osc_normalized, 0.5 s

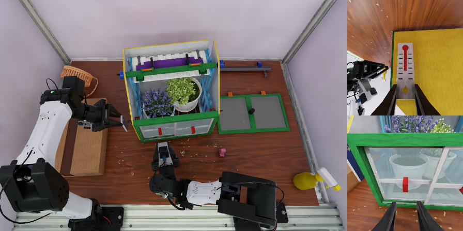R 246 54 106, 98 16 -15, 16 -99 0, 34. L 322 209 177, 9 -68 -73, 100 8 5, 29. Camera 9 11 875, 42 0 -91, -2 -100 -1

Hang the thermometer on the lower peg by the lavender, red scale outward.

[0.000, 0.000, 0.000, 0.000, 0.000, 0.000, 0.26, 0.006, -0.041, -0.010, -0.002, -0.005, -0.003, 1.00]
